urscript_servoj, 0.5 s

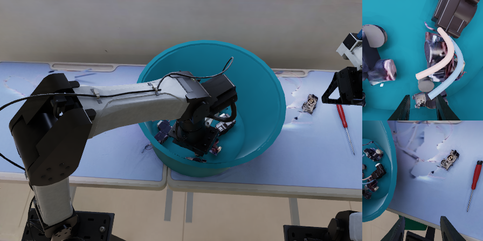R joints -7 84 77 -74 -18 -13, 284 -290 178, 18 30 -94, 17 -95 -27, 48. L joints -54 111 79 -56 4 -27, 207 12 42, -3 -8 -100, -44 -89 8, 35. Camera -72 7 719, 47 6 -88, 7 -100 -3
servoj([-0.1144, 1.4625, 1.3504, -1.2988, -0.3193, -0.2329]) # right
rq_move(121) # right
servoj([-0.9344, 1.9306, 1.3773, -0.9766, 0.0756, -0.4728]) # left
rq_move(157) # left

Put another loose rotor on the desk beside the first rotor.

servoj([-0.1144, 1.4614, 1.3504, -1.2988, -0.3193, -0.2329]) # right
rq_move(119) # right
servoj([-0.9383, 1.9591, 1.3453, -0.9070, 0.0769, -0.4791]) # left
rq_move(156) # left
